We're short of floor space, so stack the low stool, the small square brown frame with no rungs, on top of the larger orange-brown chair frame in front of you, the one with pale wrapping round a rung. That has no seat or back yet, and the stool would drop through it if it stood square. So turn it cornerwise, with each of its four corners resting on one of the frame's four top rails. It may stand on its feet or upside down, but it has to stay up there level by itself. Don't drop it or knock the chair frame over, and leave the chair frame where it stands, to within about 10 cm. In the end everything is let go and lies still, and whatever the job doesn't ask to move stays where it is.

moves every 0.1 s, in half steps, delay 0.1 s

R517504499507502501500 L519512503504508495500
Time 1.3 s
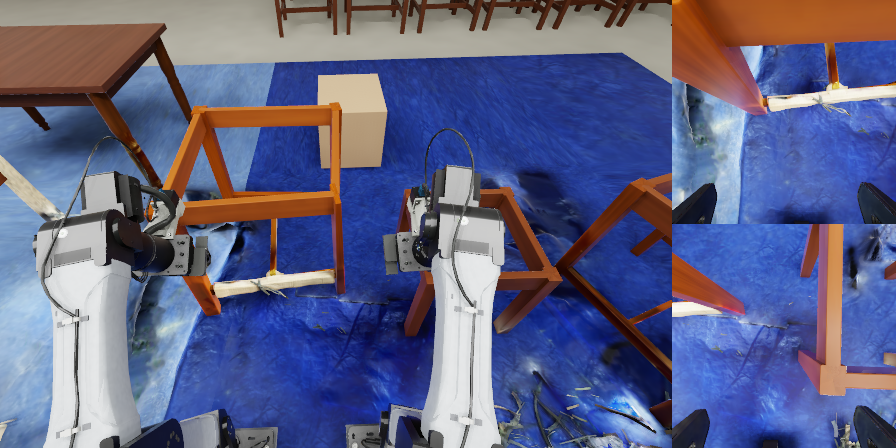C549 R537627338497589546600500506092 L425625336497587549600501504092

R537506498514506502500 L536524508507514492500
R565510493527510502500 L570542508515528486500
R580506488539508505500 L601548509523540477500
R592512480546508505500 L628562506525550471500
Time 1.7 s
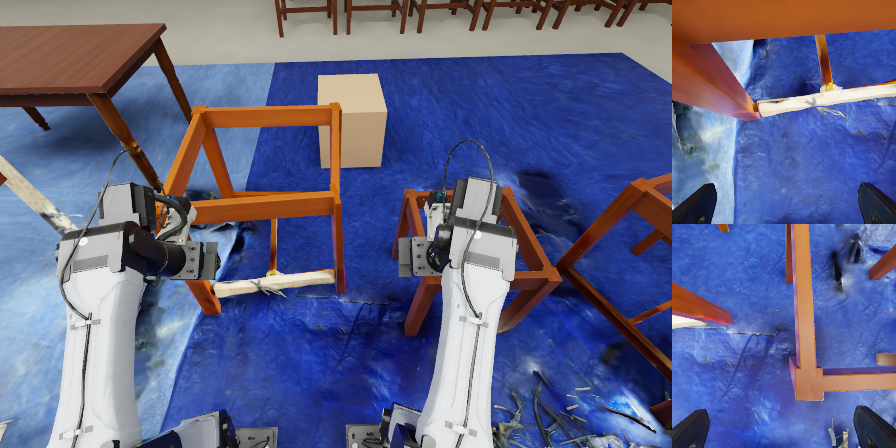C549 R544630338501586550600500499092 L428631338500587550600500500092

R595518479551504505500 L644570506526556467500
R592526477554500505500 L652578503525560466500
R586528474556498503500 L653578498523560464500
R578530472557496502500 L654574491522560466500
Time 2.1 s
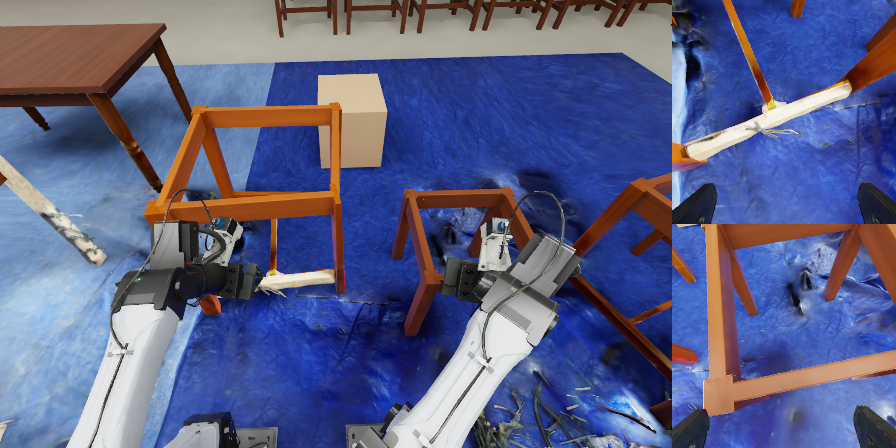C549 R569636333512568572598502482092 L451647342529574560594489469092

R573528471557494502500 L652572484519558466500
R563534470552492501500 L644566478518554468500
R559538472550490501500 L638562472514552469500
R551554481541490501500 L631562469508548473500
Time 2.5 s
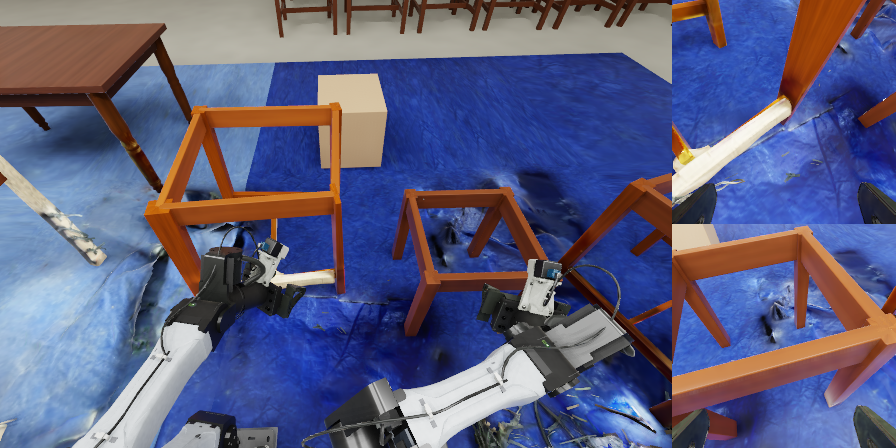C549 R587643327519546587597505476092 L474659344556558559578485440092

R547560488536490502500 L624564465505546476500
R540568497529490504500 L617558464506542478500
R537574500525492508500 L611554461505540483500
R531580504521494510500 L607550463505536486500
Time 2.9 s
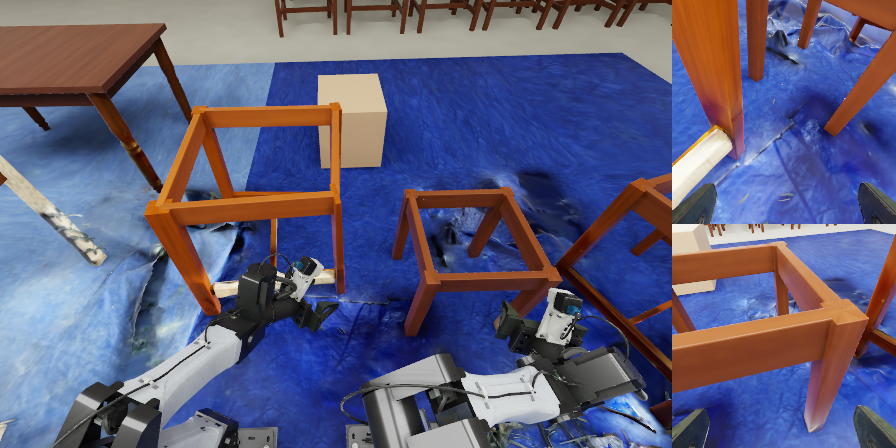C549 R600654325521530593597502478092 L495669341575545548560484421092

R529582507516496512500 L601548466505534486500
R525586508512498511500 L600548471506532487500
R525590508511498509500 L599550475506532487500
R522594511508500509500 L601550479509532487500
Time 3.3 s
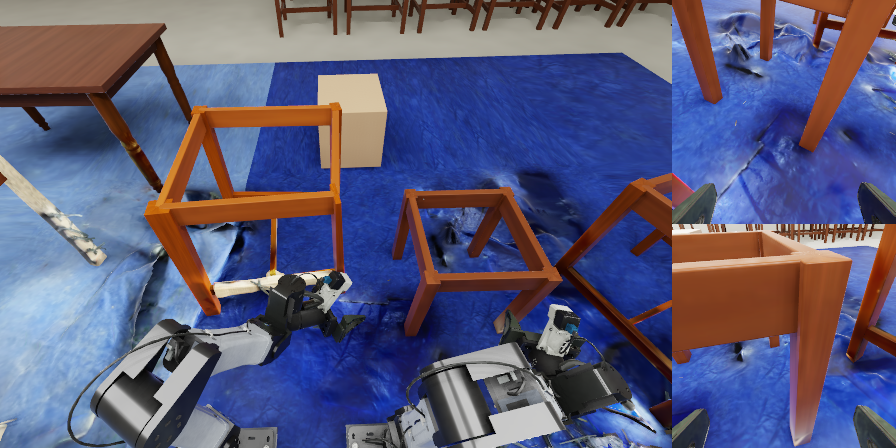C549 R606666326521522595598501479092 L510675339585536539546487412092

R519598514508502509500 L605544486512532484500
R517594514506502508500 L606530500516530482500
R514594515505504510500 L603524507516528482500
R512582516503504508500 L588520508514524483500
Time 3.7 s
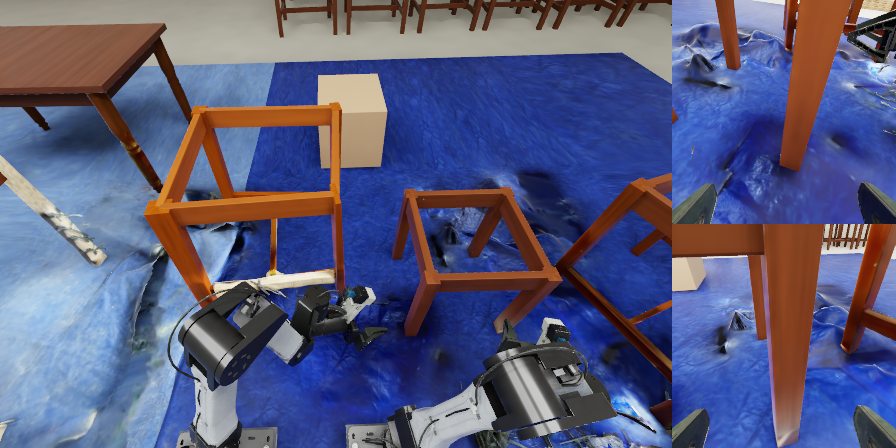C549 R612681327523517596597499477092 L526686337592527528531492405092

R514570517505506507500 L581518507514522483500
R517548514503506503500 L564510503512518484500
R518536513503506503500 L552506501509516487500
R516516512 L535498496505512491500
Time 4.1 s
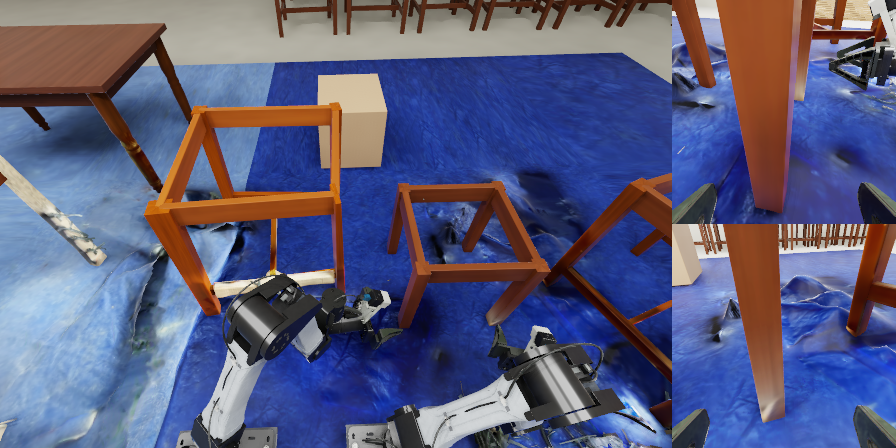C549 R613694329524515596597501475092 L538692339596518521522497402092

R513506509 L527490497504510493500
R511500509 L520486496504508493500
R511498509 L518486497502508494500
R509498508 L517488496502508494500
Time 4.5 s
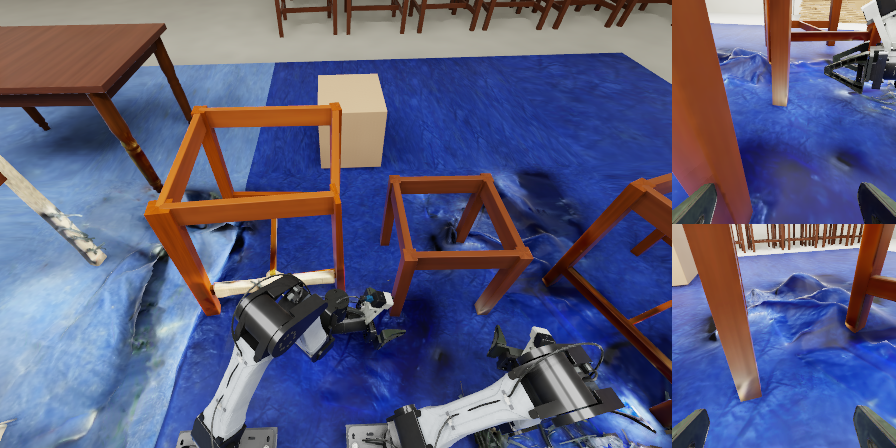C549 R613696329525515596597502474092 L540693339597516520520498402092

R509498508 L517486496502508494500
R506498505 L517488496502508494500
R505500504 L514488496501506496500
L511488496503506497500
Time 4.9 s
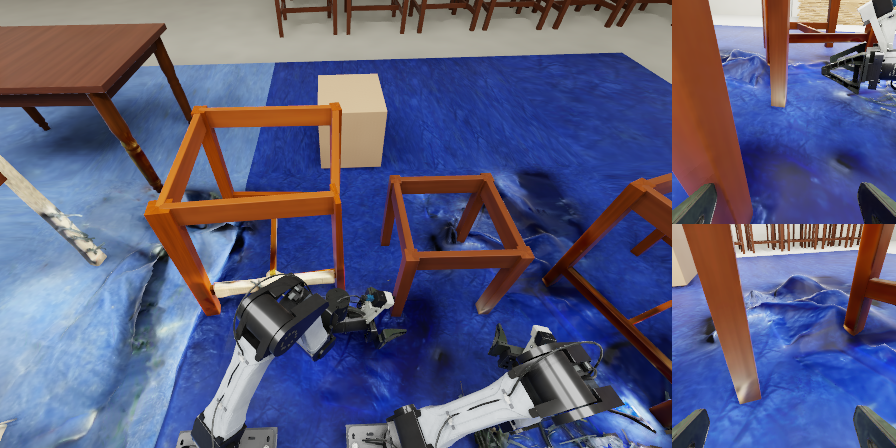C549 R614696330525514596597502474092 L540693339597516519519498402092

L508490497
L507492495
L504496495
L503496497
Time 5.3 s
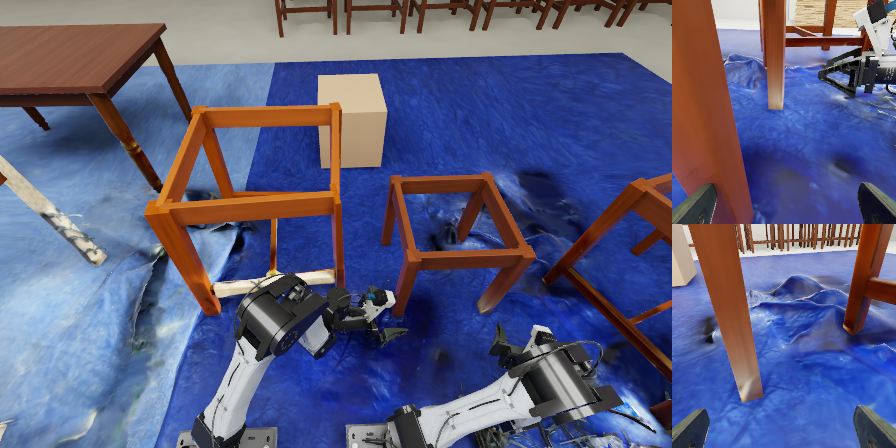C549 R614696330526514596596502474092 L541692339598514517518498402092

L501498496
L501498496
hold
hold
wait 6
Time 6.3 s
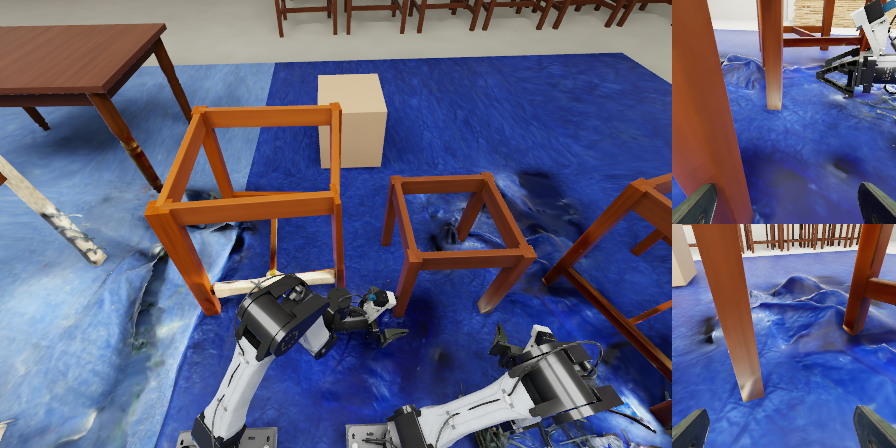C549 R614696330526514596597502474092 L542692339598514517517498401092

hold
R493502508 L486498501501496498500
R487504515497498500500 L473496500500492497500
R474508530 L465496512501486496500
R463512542495500503500 L457504528496480499500
R461520554493502505500 L463504558494472498500
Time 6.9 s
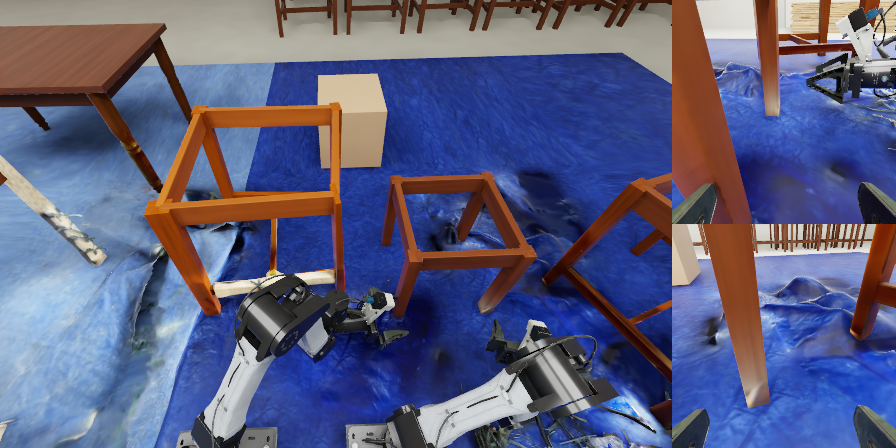C549 R612696335524514596597500476092 L541689337598510516516501401092

R467526559491504508500 L468506579493468499500
R483532562493506508500 L482504591492470501500
R495536567495506506500 L498504594492476501500
R507528543496508505500 L494510574492478501500
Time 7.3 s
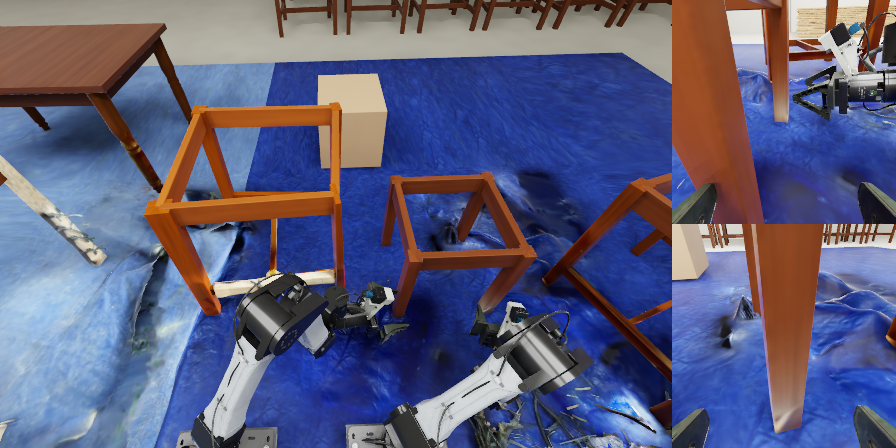C549 R606699346520517596598500479092 L542687342598508519519502402092

R517522547500508503500 L510518565492484501500
R525522554504508501500 L531526559490488502500
R521524558506506502483 L536526556490490502483
R516522549506506502483 L530528542489492504483
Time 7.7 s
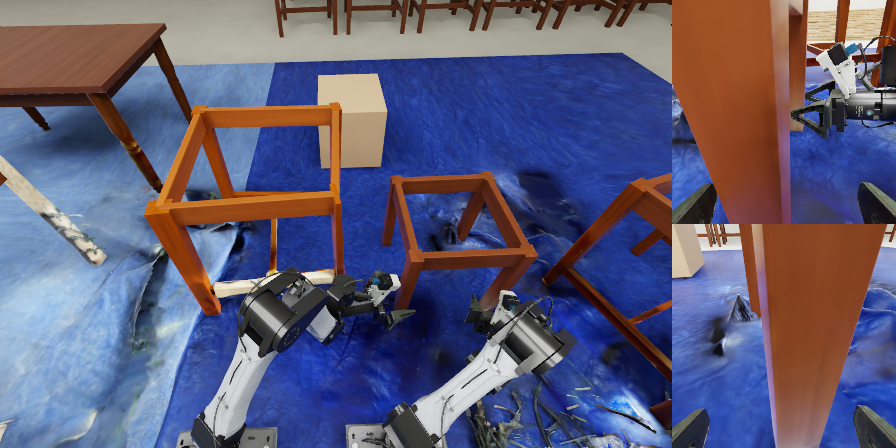C549 R607703356521517596598499479088 L547685350598507521521503402088

R514512523503506503460 L509534535488490505460
R512506508502506504460 L492534533489486506460
R508504499500504503460 L485536524489488506460
R496504502499498504460 L487538512489494506460
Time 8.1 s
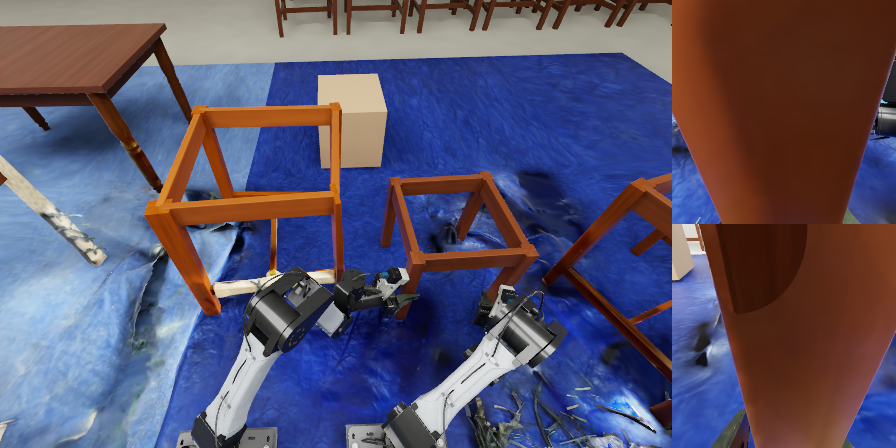C549 R611705361526515596597499474039 L551684353597506523522502403039

R489504504500496506465 L486538509492494506464
R489504504500496506465 L486538509493494505464
R490504502499496504465 L486536509493494505464
R490494502499496504490 L486526509493494505490
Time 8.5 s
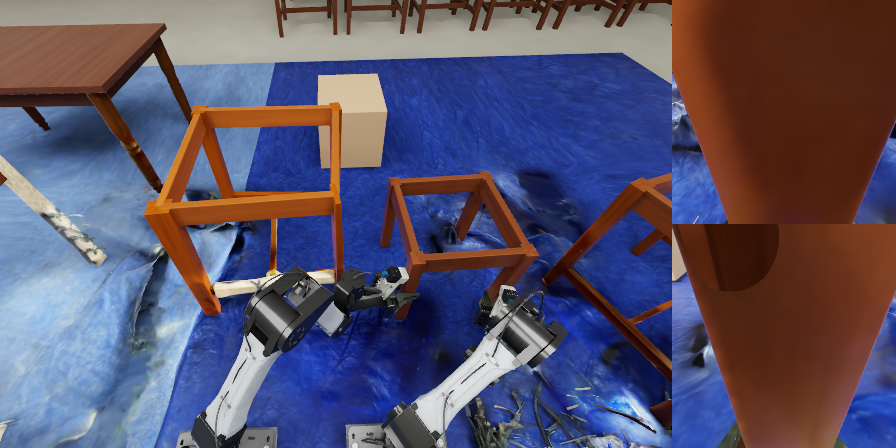C549 R611705360526515595596499474036 L551684353597506522522501403037

R490484502 L486516509493494508490
R490454502 L488486508495494506490
R490424502 L486452509495494506490
R490394502 L488426508496494505490
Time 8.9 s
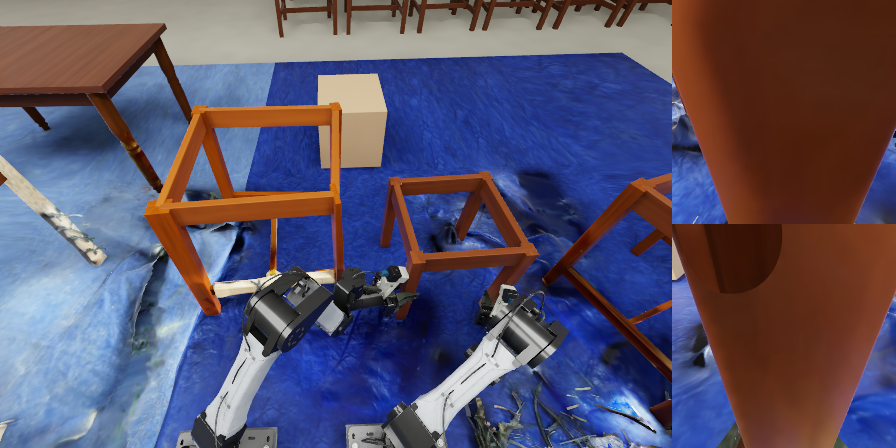C549 R611705361526515595597499474036 L552684353597507522522500402037

R492378501506498502490 L489408506502494501490
R495376503511498499490 L490414505506494500490
R499374507515498498490 L492420503510494498490
R502378510520498496490 L495428503514494496490
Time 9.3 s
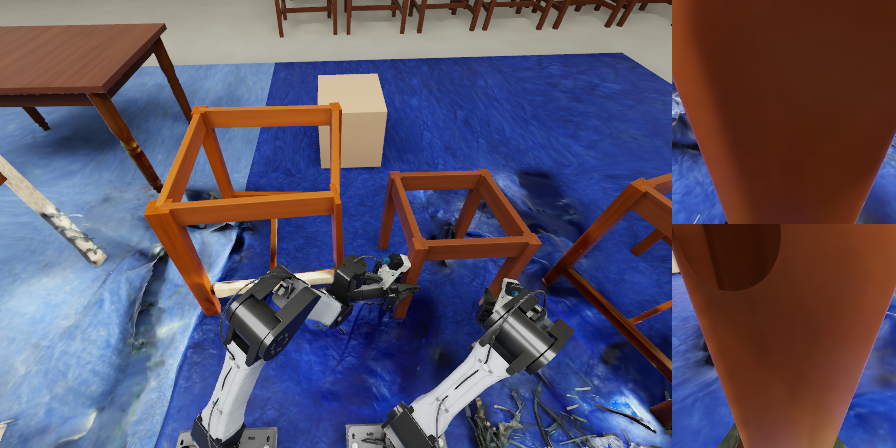C549 R609699359524525594597501475036 L551676354597513521522492403037

R505380512522498496490 L495432503517494496490
R505384512524498494490 L496438505518494495490
R507384514524498494490 L497440503518494495490
R507386514524498494490 L497442503518494495490
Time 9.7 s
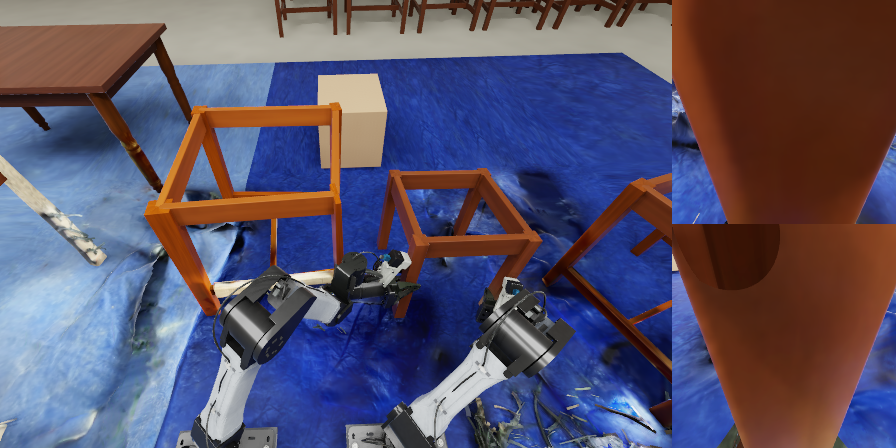C549 R609698359524527593597501475036 L550674354597514521522491403037

R507386514525498493490 L496442505518494495490
R507388514525498493490 L497444503518494495490
R507388514525498493490 L497444503518494495490
R508390515525498493490 L499446504518496495490
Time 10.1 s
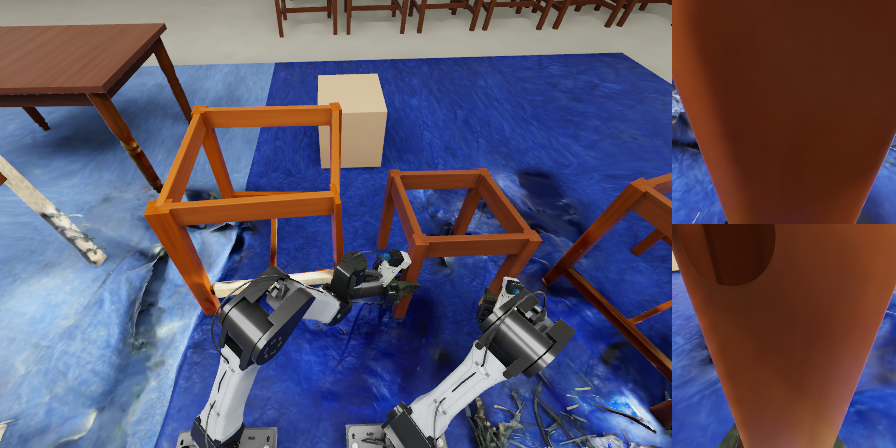C549 R608698359524527593597501475036 L550674353597514521522490403037

R510396516524500494490 L500452506518496495490
R511412512520500496490 L502464507517496496490
R509436508514500499490 L500484506513496498490
R507462504509500502490 L500502506507496501490
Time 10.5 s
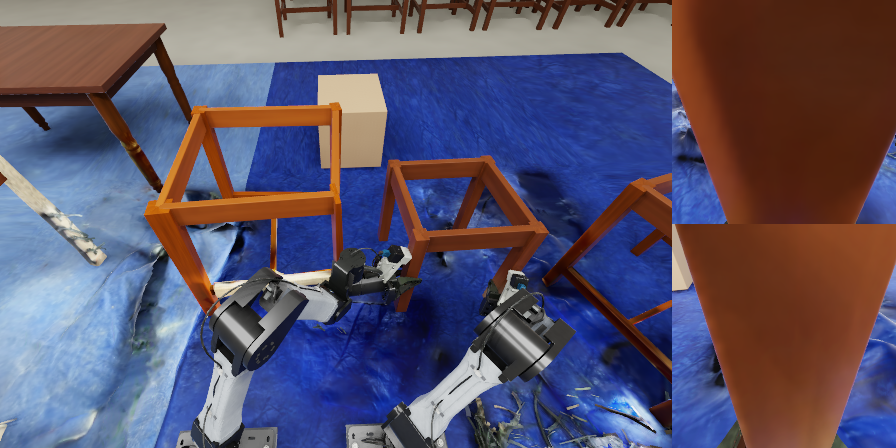C549 R609688360524519595597500476036 L550666353597510522523495403037

R506482502505500504490 L502516507
R503490503 L502520507
R505490504 L502520507
R503492503 L502520507
R503492503 L502520507
R505492504 L502520507
R505492504 L502520507
R503492503 L502520507
R503490503 L502520507
R503492503 L502520507
R503492503 L502520507
R506470502 L503500503502494504490
R506450502505496504490 L503478500502492504490
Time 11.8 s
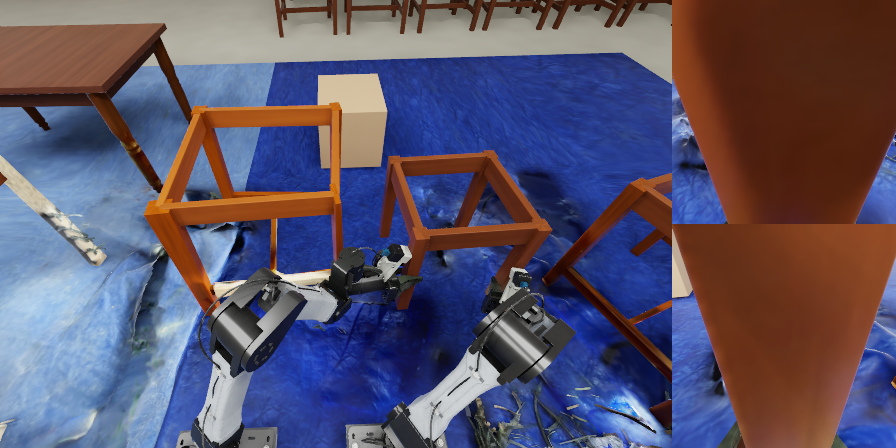C549 R609685360524517596597499476036 L550664353597508522523497403037

R507412504505494504490 L505442497502490504490
R509382505507494501490 L508416494506490502490
R512352511508494499490 L508390497507490501490
R517332514511494496490 L511374502508490499490
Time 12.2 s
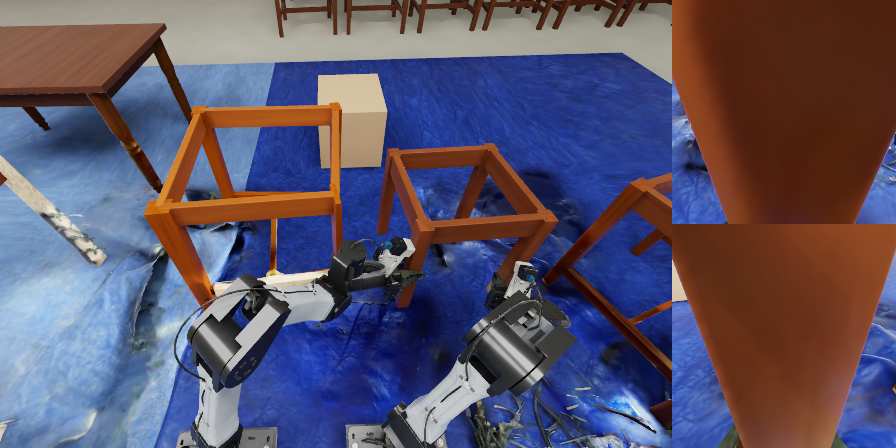C549 R608676360520520596598502479036 L549654352596511525526495403037

R518324516511496496490 L513366506508490499490
R517322517511496496490 L512364508508492499490
R514320517511498496490 L509364511508492499490
R514320517511498496490 L508364512508494499490
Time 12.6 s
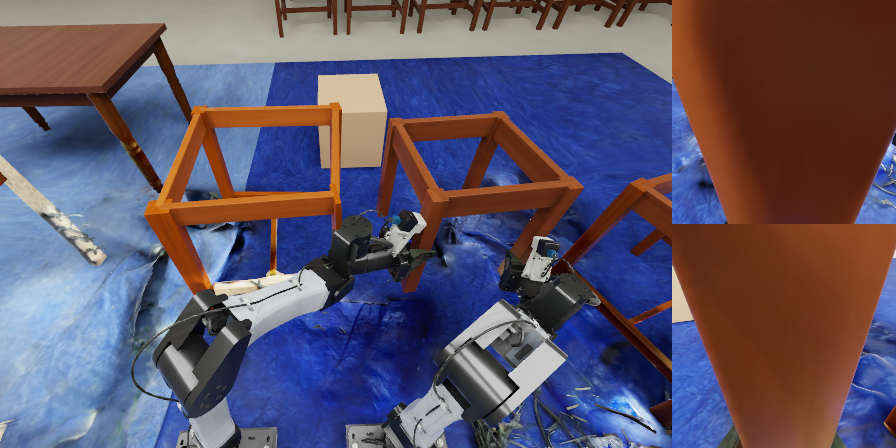C549 R608654362517519597598503483036 L550632351595511529529497404037

R510316519512498495490 L505362515508494499490
R510358516511500494490 L502404515508494497490
R507354517511500494490 L500402516508494497490
R502348515507498495490 L497394516504494498490
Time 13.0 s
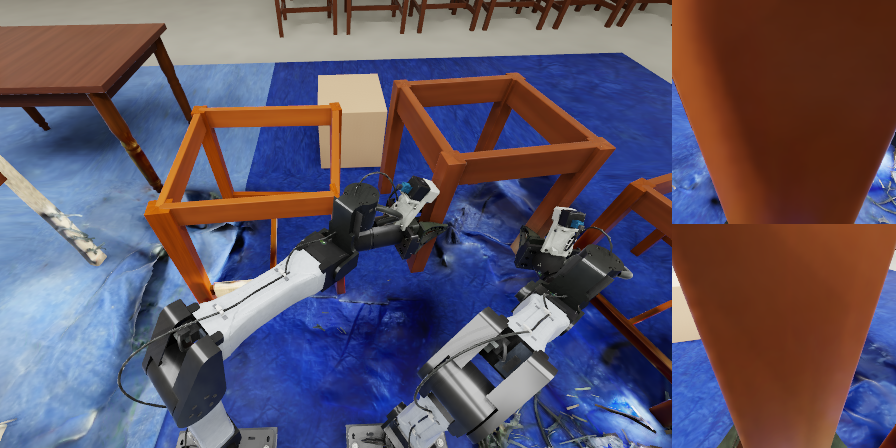C549 R608634364515516598599503485036 L550612351595510531531500405037

R501330520507498495490 L497374519504494498490
R509354511511502491490 L501406517507496495490
R512358505512506489490 L501412514507498495490
R507372504508506494490 L501416517
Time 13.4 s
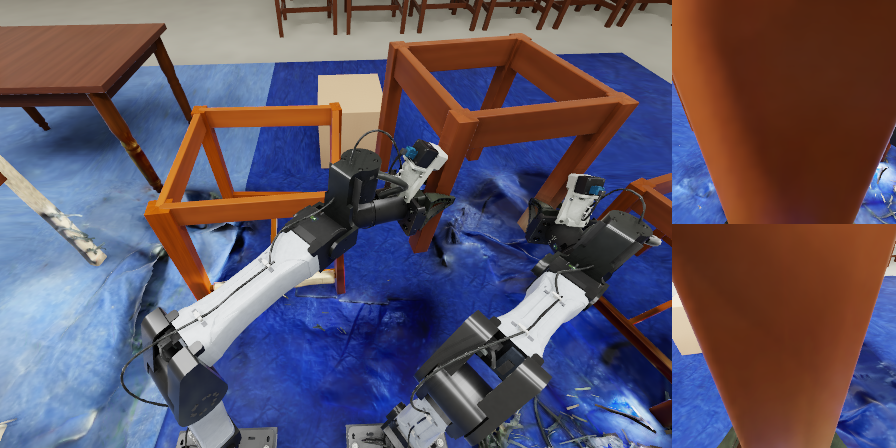C549 R606616367510514599599504490036 L549594351593509535535502406037

R502372510505504494490 L496414520500496500490
R499366513508504494490 L492412522504496498490
R485374524509500492490 L479420524505494497490
R474392530507498495490 L472434529504490498490
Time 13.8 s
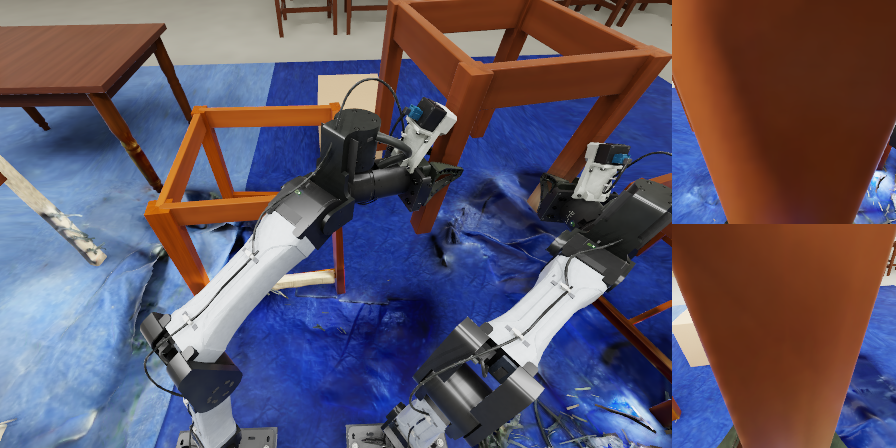C549 R603598367508512599600504491036 L546576350593508537536504407037

R460426540504494498490 L463464534502488501490
R452454546503492500490 L456488538500486503490
R447472549501492498490 L452502540497486503490
R463482537 L466510536496488505490
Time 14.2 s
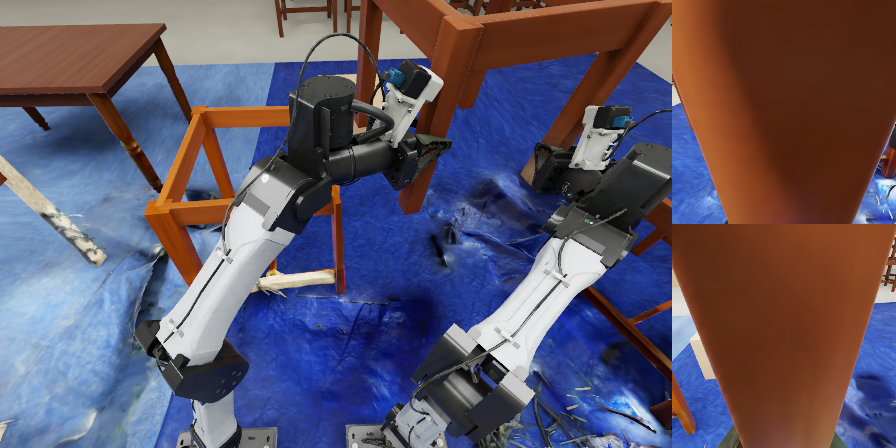C549 R594585371503507600600504497036 L538565350590506542542507409037

R454478534501494498490 L458510530497488503490
R447472533504494498490 L451508526500488503490
R432470536507494498490 L436508524503486503490
R448470526507498498490 L453508520503490503490
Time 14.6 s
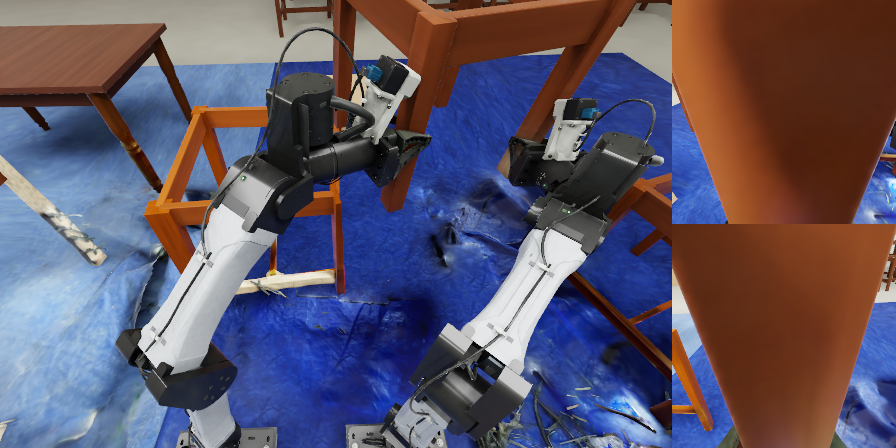C549 R586586376496508600600505504036 L531565351588507548547507412037

R453474520506500500490 L453510520502492504490
R454480519504502498490 L449516527500492503490
R442486527504502498490 L441522531499490504490
R459490523 L455524530498492506490
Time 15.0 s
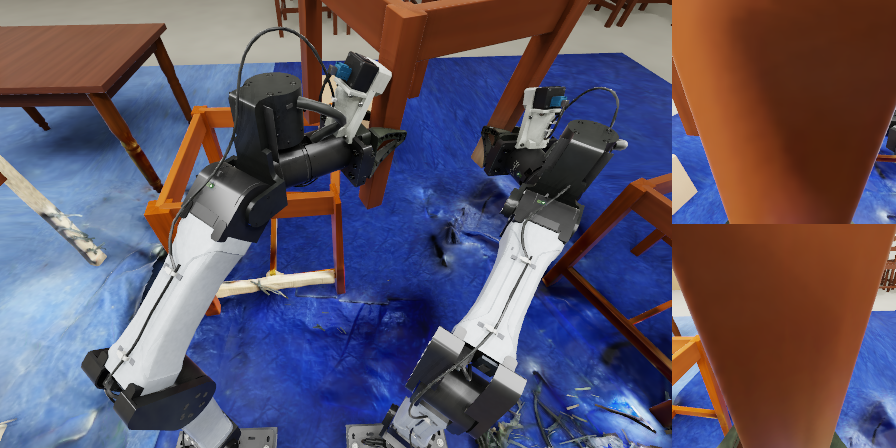C549 R572583382485505599599506514036 L520562351584505555554510416036

R460488521504506498490 L455522530499492504490
R457486521504506498490 L452520530499492504490
R444482528505504497490 L440520532499490504490
R460482521504506495490 L454518531499492504490
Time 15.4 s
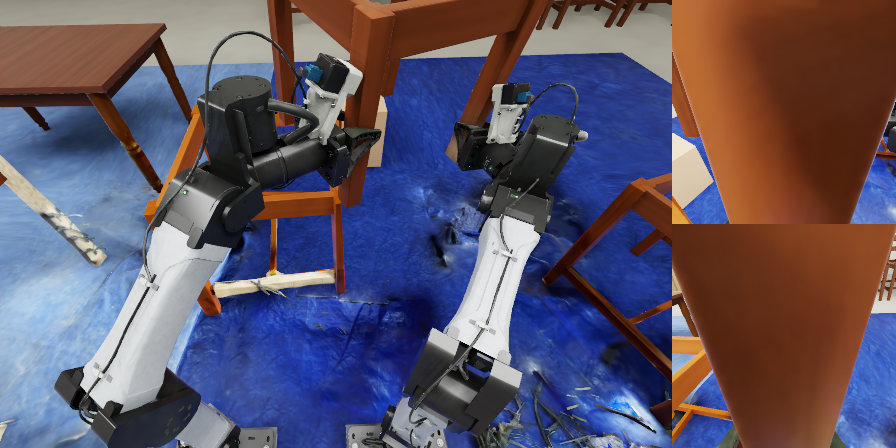C549 R562584386479504598598507520036 L513562352581505559558511419036

R462482522503506497490 L454518531497492503490
R459482525504506495490 L450520536497490503490
R444482534504504495490 L439520540497488503490
R462482528504506495490 L453520539497490503490
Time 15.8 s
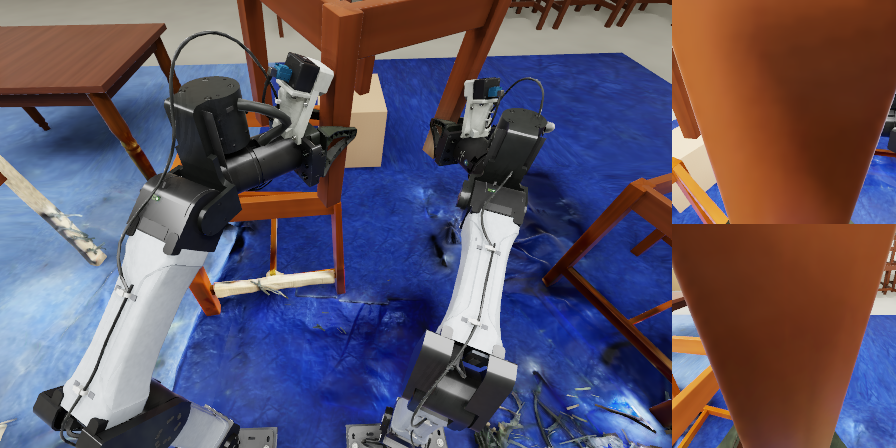C549 R549584391473504596596507527036 L503562353577505564563512423036

R461480532504506495490 L453518541497490503490
R456480538504506495490 L449518546497488503490
R441478546505502494490 L435520550496484502490
R456476544505504494490 L448518547496486502490
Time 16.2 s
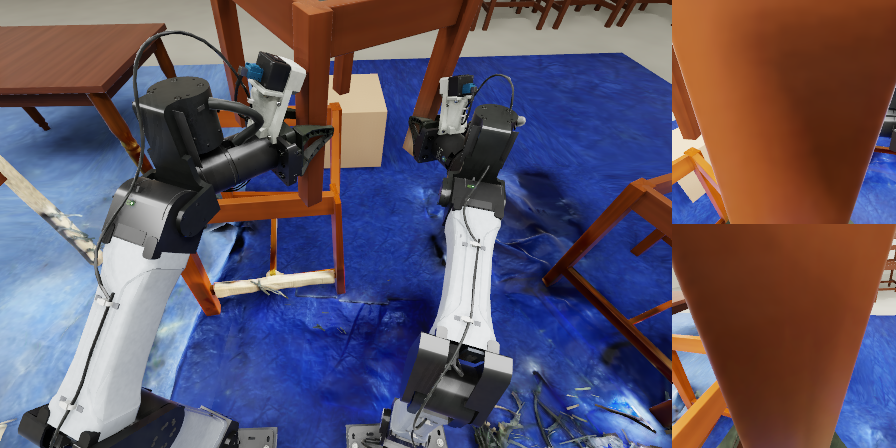C549 R539584393468504595595508531036 L494562354574506567566512426036

R455474546505504494490 L448518547496486502490
R451474547507504492490 L444516549497486500490
R437472551507502492490 L432516550497484500490
R455472543507504492490 L446516546497486500490
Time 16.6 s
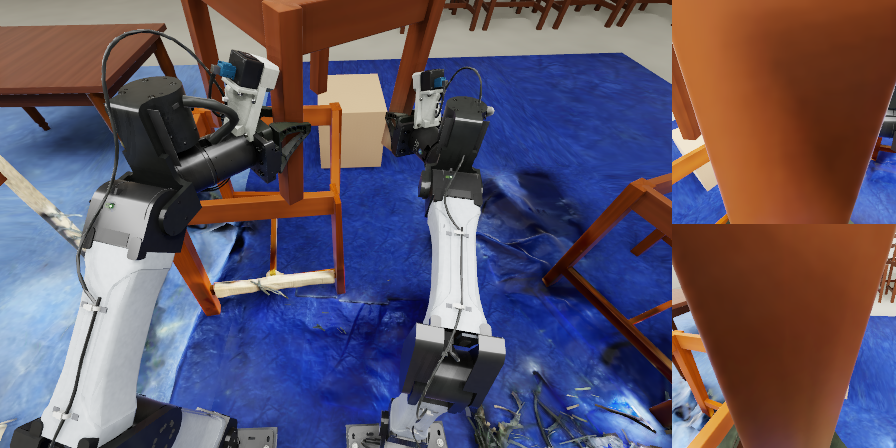C549 R528584398462505592592508537036 L486562356570506571570511430036

R456470541507506492490 L445514545497488500490
R451468544506506490490 L438514549497486497490
R435464550508502488490 L427514550497484497490
R453466541508506491490 L442516545497488497490
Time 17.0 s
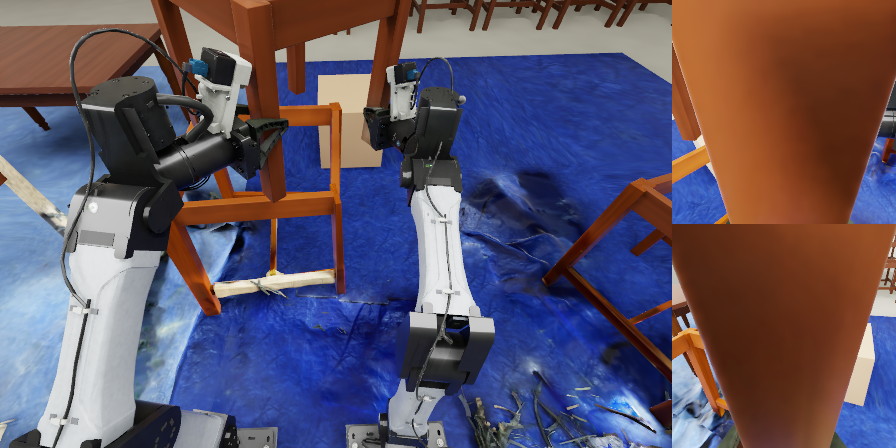C549 R516584403456507590590507543036 L477561358566505575575509434036

R459466538508506491490 L445516545498488499490
R464464535509508489490 L446514543498490499490
R461462535511508491490 L445512542498490499490
R465466533509508492490 L449514540498490499490
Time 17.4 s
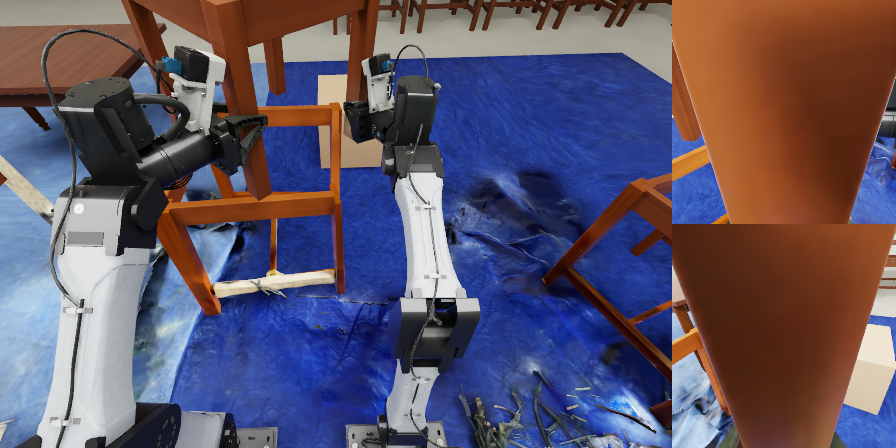C549 R508583406452509587588505548036 L470561360562504578578507438036

R474466530511510494490 L457514540498492499490
R482468527511512494490 L461514538499494502490
R487470524511512494490 L466514536
R490470523511514494490 L470514535499496502490
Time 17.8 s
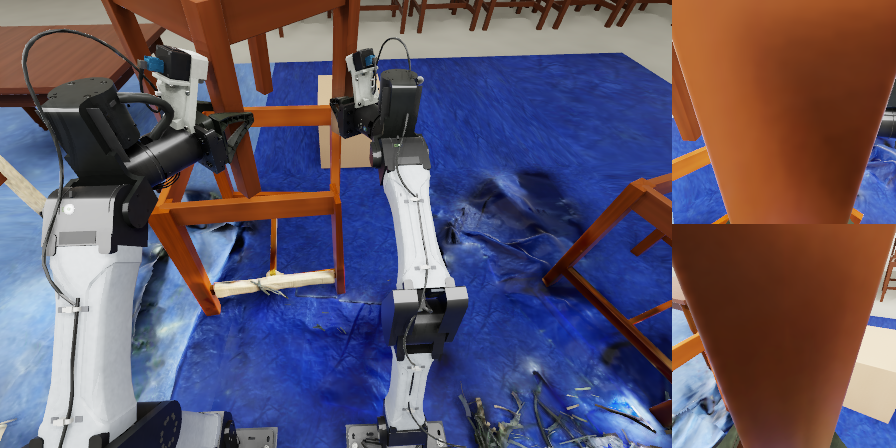C549 R500582409449510585586504551036 L464561361559504581581506441036

R493470523511514494490 L471514536
R496470523511514494490 L473514537499496502490
R497470521512514495490 L474514536
R500472521511516496490 L477514536
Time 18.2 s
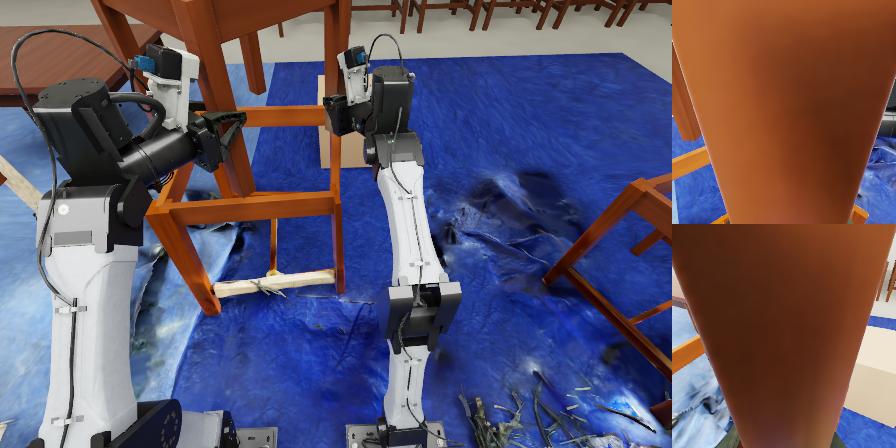C549 R497582410447510584585504553036 L462561362557503582582505443035

R504472520511516496490 L480516535
R507472519511516496490 L481514534
R511472518511516496490 L484514534
R512472516511516496490 L485514532
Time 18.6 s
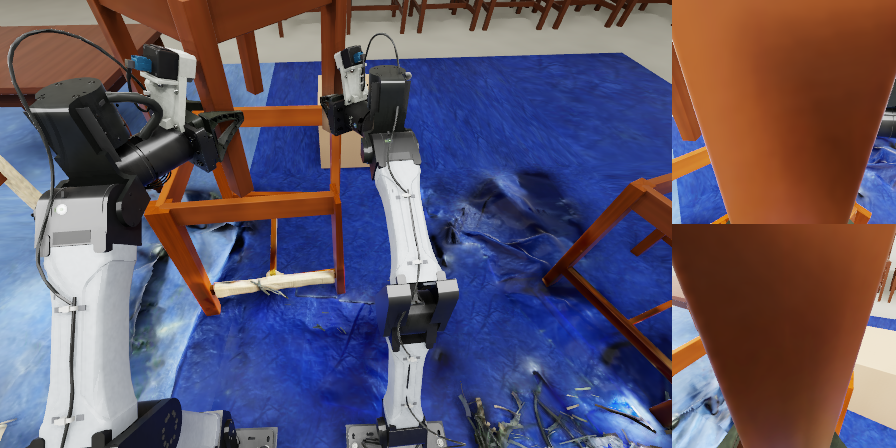C549 R496582411446510584584504553036 L461561362557503582582505443035

R512472516511516496490 L485514532
R512472516511518496490 L485514532
R514474515510516495490 L488514529
R515472508510514495490 L490512521
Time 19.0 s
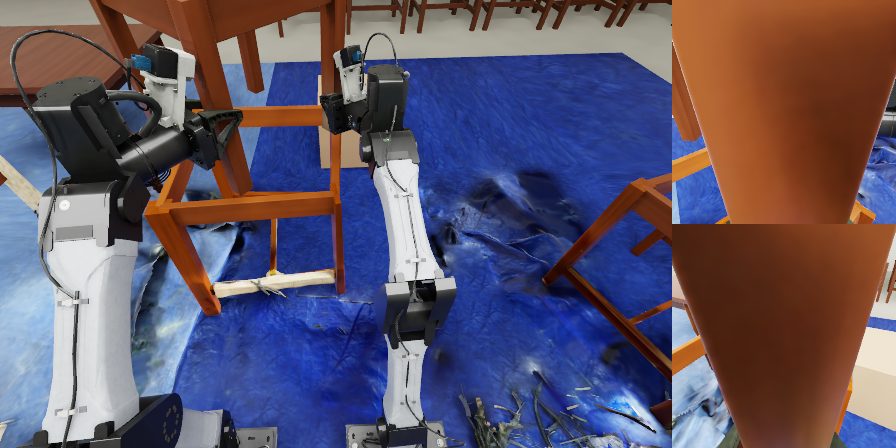C549 R495583413447510584585503552036 L460562364558503582582505442035

R516466500511514496490 L492508512
R517464496513512498490 L496502505502496504490
R517466493510512498490 L496500505502496504490
R515470495510512498490 L496502505502494504490
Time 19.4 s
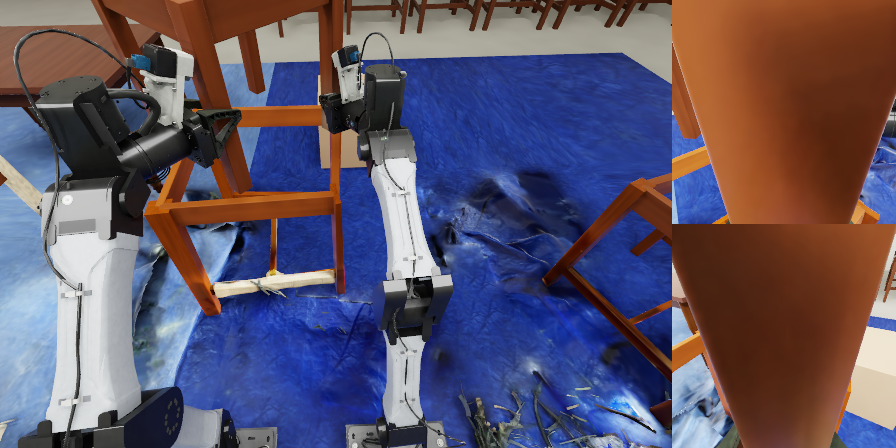C549 R495583414449510585586502551036 L459562366558503582582503442035

R517474496507510498490 L495504506502494504490
R514480496507510498490 L495508506500494503490
R514482496504508498490 L495510506499494504490
R512488495503506500490 L496510507499496504490
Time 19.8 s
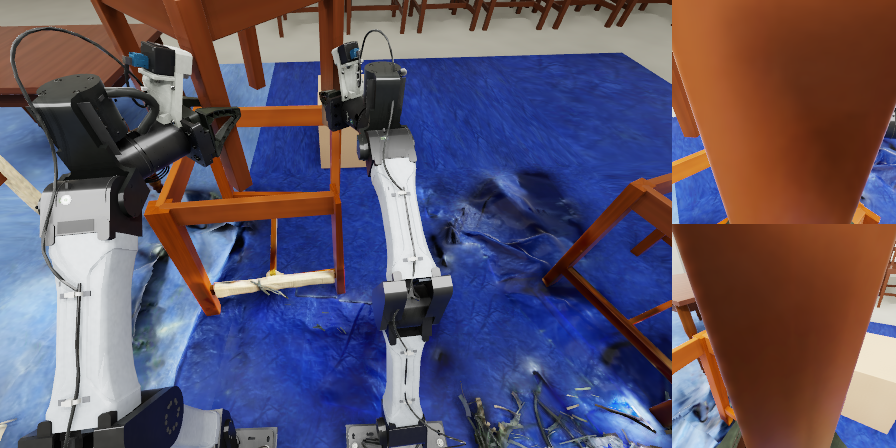C549 R495581414450508586587501550036 L459561366558503582582504442036

R512490495 L495510506499496504490
R510492495 L495510506
R510494495 L498510506
R510494495 L498508506
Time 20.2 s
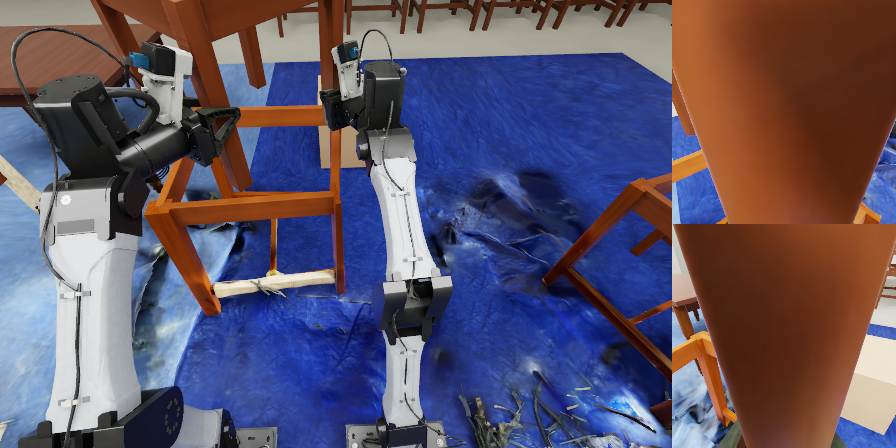C549 R496580414451508587587499549036 L458562366557503582582504443036

R510494495 L498506506
R507496495 L497506503
R507496495 L497506503
R507498495 L497506503
